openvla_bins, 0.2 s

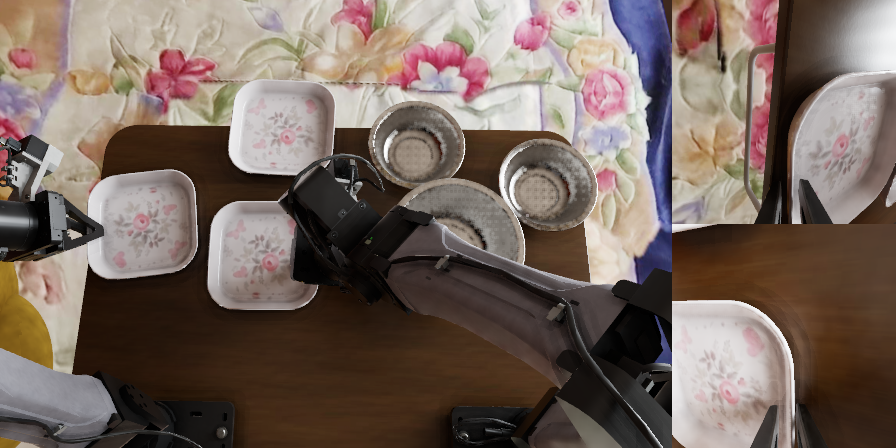R -25 44 716, -32 8 94, 94 12 31, 14. L -325 11 730, 50 8 86, 85 -25 -47, 14. Camera 719, -1 -28 -96

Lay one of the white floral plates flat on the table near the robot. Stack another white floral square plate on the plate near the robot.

127 127 128 128 127 127 0 128 128 128 127 130 128 0
